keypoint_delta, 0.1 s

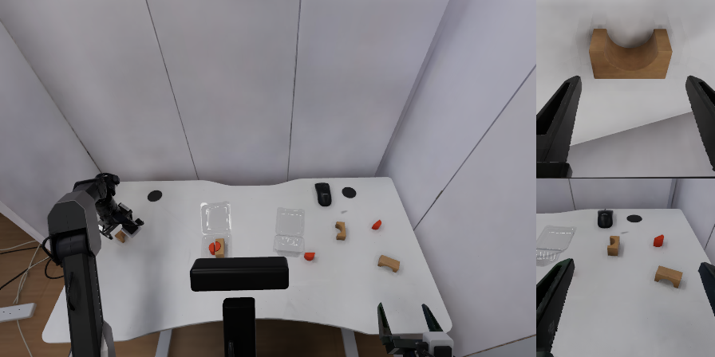R 298 649 177, 2 9 100, 100 2 -2, 92. L -519 834 497, -15 98 9, -51 0 -86, 76. Camera 891, 0 75 66, 100 0 0

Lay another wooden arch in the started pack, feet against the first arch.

L504512502498500496506500502
